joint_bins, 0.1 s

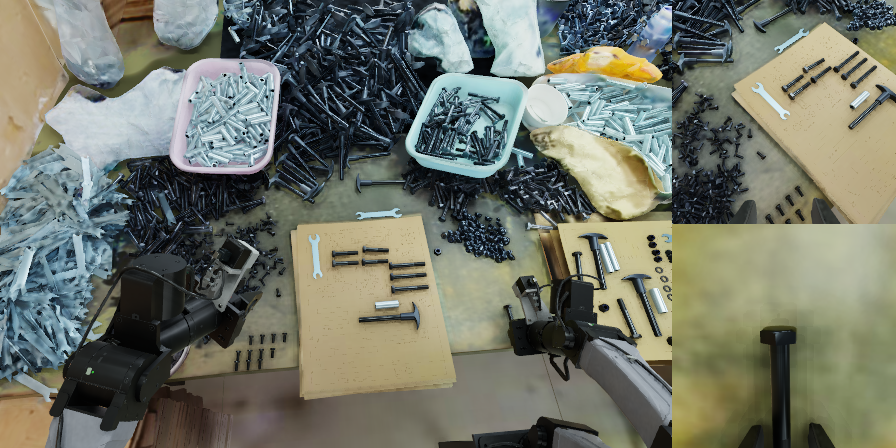R joints -15 72 27 -28 -5 -16, 220 -348 14, 30 2 -96, 4 -100 0, 28. L joints -18 60 65 -49 18 16, 268 175 268, 55 -49 -68, -66 -75 0, 34. Camera 46 48 870, 48 -3 -88, -8 -100 -1

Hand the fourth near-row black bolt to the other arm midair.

127 127 127 128 129 128 78 128 128 128 128 128 128 94
